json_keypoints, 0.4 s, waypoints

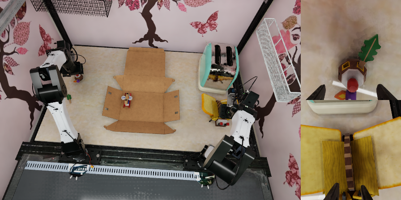R 247 -406 103, 53 0 -85, -2 -100 -1, 30. L 464 438 53, 26 7 -96, 26 -97 0, 69. Camera -184 -35 915, 50 1 -87, 6 -100 2
{"right": {"points": [183.8, -406.1, 204.5, 247.5, -381.6, 102.7, 246.7, -431.4, 102.4]}, "left": {"points": [432.6, 429.7, 168.8, 475.2, 395.0, 53.1, 452.1, 481.3, 53.3]}}

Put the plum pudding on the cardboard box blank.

{"right": {"points": [184.1, -406.1, 203.6, 247.6, -380.9, 101.8, 246.9, -431.3, 101.4]}, "left": {"points": [437.4, 430.3, 143.1, 478.4, 394.6, 27.1, 456.0, 481.6, 27.2]}}
